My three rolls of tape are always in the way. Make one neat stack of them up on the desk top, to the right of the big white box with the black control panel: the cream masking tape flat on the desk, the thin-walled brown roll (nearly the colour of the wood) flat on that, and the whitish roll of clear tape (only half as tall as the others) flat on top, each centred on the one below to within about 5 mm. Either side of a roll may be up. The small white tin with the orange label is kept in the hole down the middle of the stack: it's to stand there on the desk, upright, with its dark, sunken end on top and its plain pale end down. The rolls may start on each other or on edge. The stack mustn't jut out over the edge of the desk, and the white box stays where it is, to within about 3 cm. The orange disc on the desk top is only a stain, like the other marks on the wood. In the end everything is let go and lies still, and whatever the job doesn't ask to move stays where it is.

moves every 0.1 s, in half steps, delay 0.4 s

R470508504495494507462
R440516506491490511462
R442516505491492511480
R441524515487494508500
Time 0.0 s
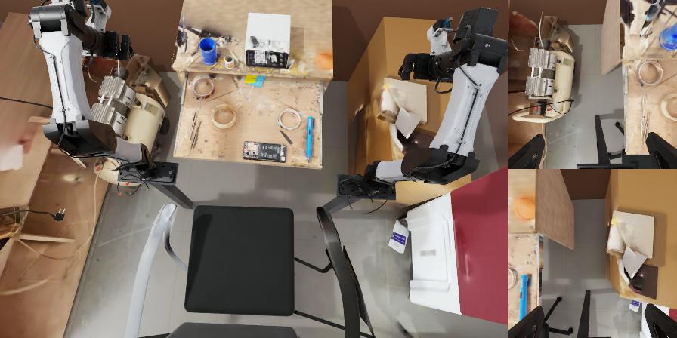C572 R622670379504588547600500492095 L400672397503589545600500494094

R443532527486498504500
R435538541484496500500
R438536550489498495500
R447530557495502491500
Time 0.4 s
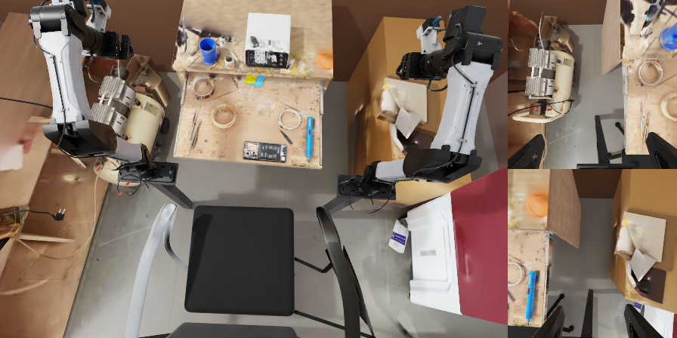C572 R616671380499589546600502498057 L400672397503589545600500494094

R449524561500504486500
R468512546503506490500
R466508547507508489500
R462506551509508489500
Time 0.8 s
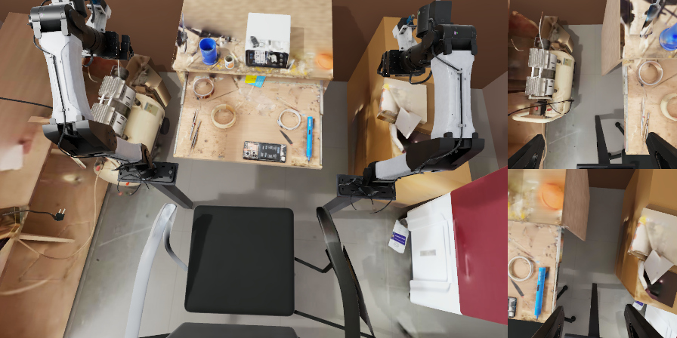C572 R605677385496592539600503504057 L400672397503589545600500494094

R447510559510504485500
R460506547509504489500
R461508545511506489500
R455504546515506488500
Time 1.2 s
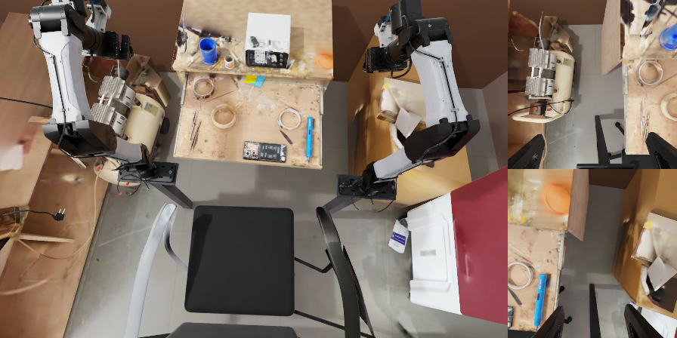C572 R597682393501593537600497506057 L400672397503589545600500494094

R443508556516504486500
R453506544513504490500
R455506542515506492500
R451504542517506492500
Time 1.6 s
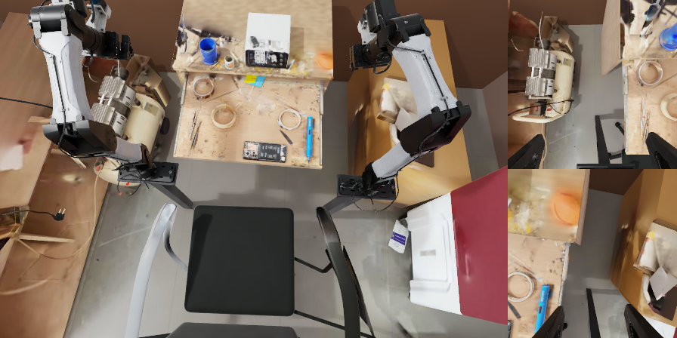C572 R588686400506592539599490508057 L400672397503589545600500494094

R436506548519506490500
R446506539515504492500
R448506537517506492500
R448504535519506492500
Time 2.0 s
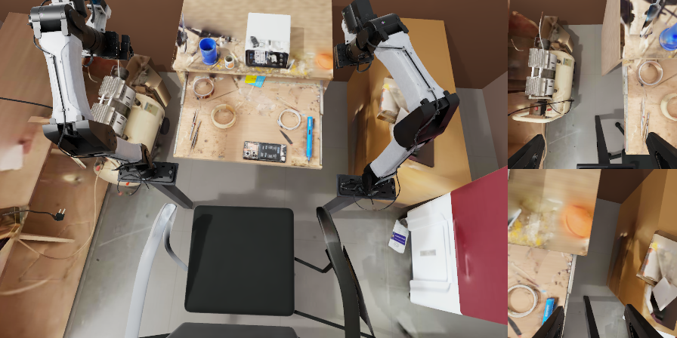C572 R580689405510590543598485510057 L400672397503589545600500494094

R432508539523506491500
R443506531517504494500
R445506529520504496500
R443500529522506497500
